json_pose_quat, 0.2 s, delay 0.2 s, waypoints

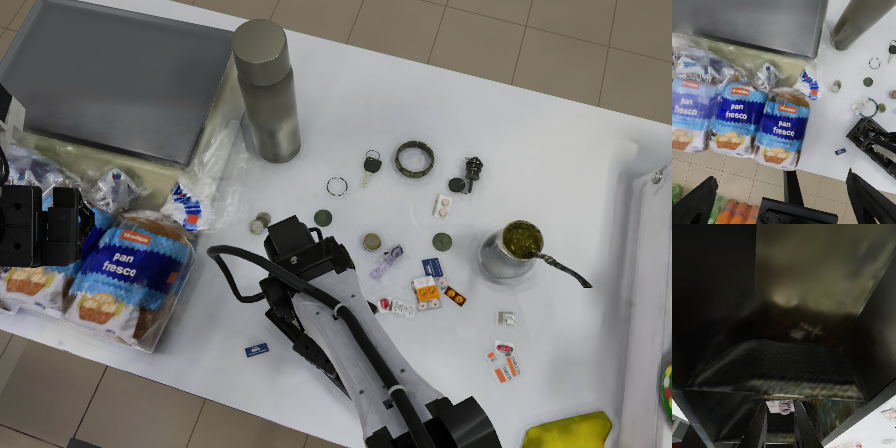R 270 16 28, -5 -22 -98, 96 -29 2, 18. L 254 323 309, 42 9 -90, 25 -97 2, 92. Camera 153 -4 782, 35 11 -93, 30 -96 0
{"right": {"position": [0.270, 0.016, 0.028], "rotation": [0.074, 0.798, 0.593, -0.084], "gripper": 0.018}, "left": {"position": [0.254, 0.323, 0.309], "rotation": [0.020, -0.967, -0.125, -0.219], "gripper": 0.092}}

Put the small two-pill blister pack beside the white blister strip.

{"right": {"position": [0.282, 0.030, 0.083], "rotation": [0.059, 0.801, 0.596, -0.017], "gripper": 0.012}, "left": {"position": [0.254, 0.322, 0.309], "rotation": [0.020, -0.967, -0.126, -0.219]}}
